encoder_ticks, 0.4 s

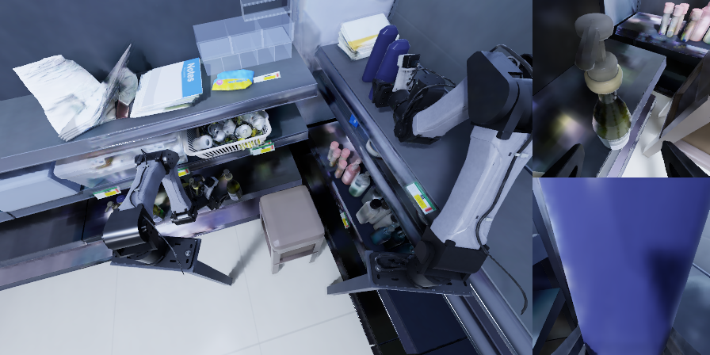R joints -4 127 56 65 -15 -3, 554 -305 613, 98 18 -11, 18 -98 0, 57. L joints 18 201 77 84 48 31, 338 287 188, 70 -56 -44, -62 -79 2, 70. Camera -84 -1 1078, 49 8 -87, 8 -100 -5
2002,3488,2690,2782,1876,2017,57,2250,4333,2923,3007,2591,2401,70

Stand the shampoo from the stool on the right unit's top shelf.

1986,3557,2727,2850,1894,2035,16,2250,4333,2923,3007,2591,2401,70
